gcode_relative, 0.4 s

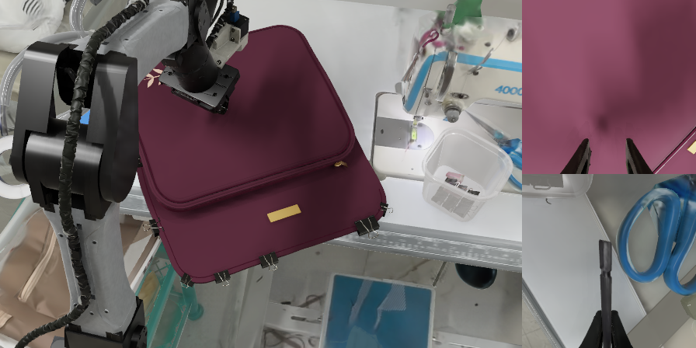R 353 -334 23, 25 30 -92, 89 -45 10, 10. L 402 210 107, 28 -11 -95, -37 -93 0, 33. Camera -211 28 821, 57 10 -82, 17 -99 0

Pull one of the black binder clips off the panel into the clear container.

T1 G91 G1 X0.2 Y0.3 Z10.8 A-0.2 B0.0 C0.2 S16.9
T2 G91 G1 X4.5 Y-2.3 Z-5.5 A0.1 B0.0 C-0.6 S15.0
